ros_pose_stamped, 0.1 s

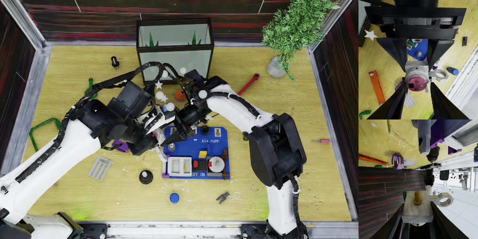R 274 43 145, -47 80 -38, -86 -50 0, 48. L 255 72 180, 16 -33 -93, -86 -50 2, 45. Camera 4 -5 857, 42 -1 -91, 0 -100 1
right_pose: {position: {x: 0.2743, y: 0.0427, z: 0.1452}, orientation: {x: -0.719, y: 0.415, z: 0.485, w: 0.276}}
right_gripper: {position: 0.0477}
left_pose: {position: {x: 0.2547, y: 0.0721, z: 0.1802}, orientation: {x: 0.852, y: -0.489, z: 0.155, w: 0.102}}
left_gripper: {position: 0.0445}

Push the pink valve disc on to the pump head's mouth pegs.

right_pose: {position: {x: 0.2742, y: 0.0428, z: 0.1455}, orientation: {x: -0.718, y: 0.414, z: 0.486, w: 0.277}}
right_gripper: {position: 0.0355}
left_pose: {position: {x: 0.2520, y: 0.0828, z: 0.2123}, orientation: {x: 0.853, y: -0.485, z: 0.163, w: 0.100}}
left_gripper: {position: 0.0442}
